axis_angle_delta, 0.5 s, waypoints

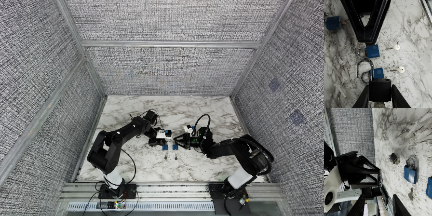R 258 -26 107, 18 95 -24, -4 -23 -97, 38. L 256 57 95, -12 -60 -79, -98 18 1, 32. Camera -119 68 887, 64 -1 -77, 0 -100 1

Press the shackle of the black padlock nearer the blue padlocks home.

right position: 0.1 0.2 -0.6; rotation: -0.27 0.94 0.23 1.7; gripper: 3.8
left position: 0.1 0.0 0.1; rotation: -0.80 -0.48 -0.37 0.2; gripper: 0.0
